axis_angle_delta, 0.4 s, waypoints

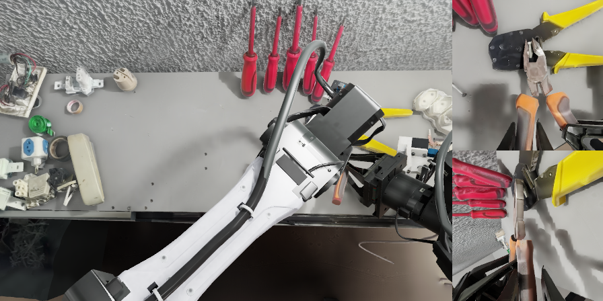R 389 -134 70, 51 66 -55, -52 -27 -81, 23. L 408 -87 68, 26 -29 -92, -38 -91 18, 20. Camera 271 37 629, 22 6 -97, 7 -100 -5

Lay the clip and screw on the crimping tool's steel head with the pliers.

right position: -0.2 0.0 1.5; rotation: 0.37 -0.34 0.87 5.8; gripper: 0.0
left position: 0.0 0.8 1.4; rotation: -0.38 -0.17 -0.91 5.4; gripper: 0.0
